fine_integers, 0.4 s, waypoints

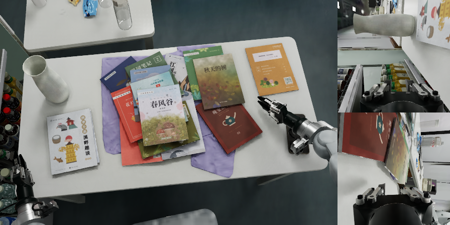R 548 -444 50, 81 44 -38, 33 19 92, 26. L 500 464 108, 96 20 -18, -17 -4 -98, 30. Camera 185 -4 1133, 33 -7 -94, -20 -98 0
54832,-44400,5033,11249,19186,12760,2591,50048,46385,10834,-14458,11659,-9839,3030

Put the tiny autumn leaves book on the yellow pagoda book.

54566,-41583,4373,10869,19743,12981,2590,50048,46405,10838,-14449,11657,-9853,3009
